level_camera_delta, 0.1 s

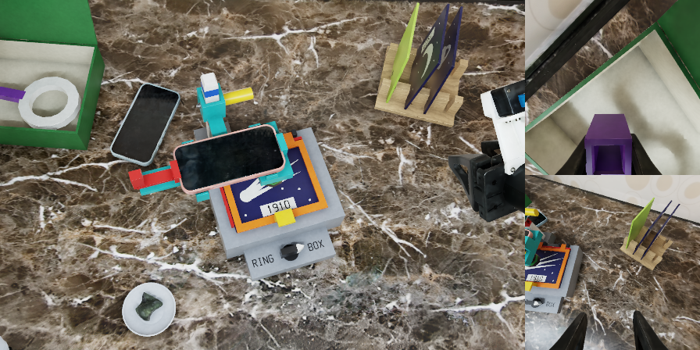R 284 610 297, -28 66 69, 92 0 38, 44. L -447 775 503, -20 97 16, 66 1 75, 34. Camera 850, 3 92 40, 100 -4 0

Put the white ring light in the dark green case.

R500500500500500500499 L496523507504500502466
